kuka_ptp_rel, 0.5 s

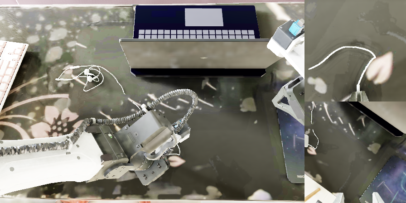R joints 2 64 73 -76 -15 -30, 228 -229 235, 37 27 -89, 58 -82 -1, 33. L joints -57 93 43 -16 0 -1, 183 -5 14, 22 -35 -91, -84 -55 0, 5. Camera -13 -15 691, 45 3 -89, 1 -100 -3

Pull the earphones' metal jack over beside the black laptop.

R: GRIP(33.2)
L: PTP_REL {A1 -0.40, A2 12.96, A3 14.16, A4 -1.02, A5 0.61, A6 1.03}
L: GRIP(0.0)
